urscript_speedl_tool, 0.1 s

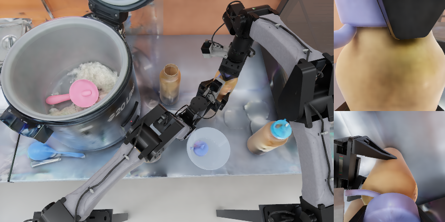R 234 686 452, 0 100 0, 42 0 91, 56. L 228 779 443, 66 4 75, 75 0 -66, 74. Camera 885, 2 92 40, 100 -2 0

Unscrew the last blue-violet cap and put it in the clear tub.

speedl(in_tool([-0.001, -0.002, 0.007, 0.00, 0.00, 0.00]), a=5) # right
rq_move(211) # right
speedl(in_tool([0.000, 0.000, 0.000, 0.00, 0.00, 0.00]), a=5) # left
rq_move(163) # left
